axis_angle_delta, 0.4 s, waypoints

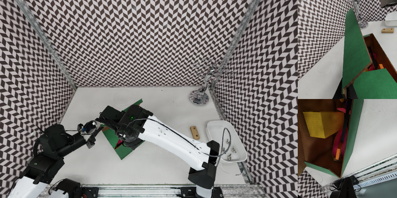R 188 36 240, 21 16 -96, -61 -75 -26, 0. L 241 162 257, 70 -66 -29, -72 -60 -36, 4. Camera -42 -53 797, 64 0 -77, 0 -100 -1

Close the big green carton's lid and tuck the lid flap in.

right position: -0.8 -1.3 -1.5; rotation: -0.17 0.61 -0.78 12.3
left position: -2.8 -2.1 -2.5; rotation: 0.63 -0.77 0.02 31.5; gripper: 0.0
